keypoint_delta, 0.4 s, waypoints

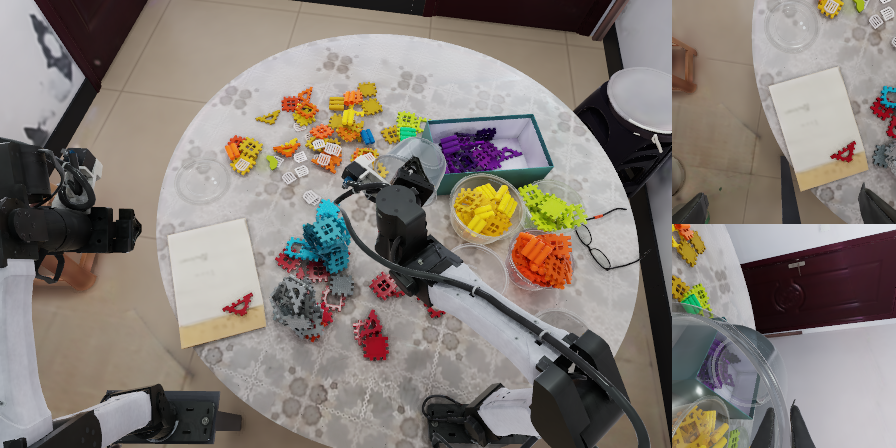R 155 633 436, 27 14 95, 22 -97 8, 8. L -354 613 292, 2 89 45, 100 -2 -1, 92. Camera 927, 2 90 44, 100 -2 0

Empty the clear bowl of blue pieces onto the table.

R556490479500516493505534493 L500500500500499500500499501
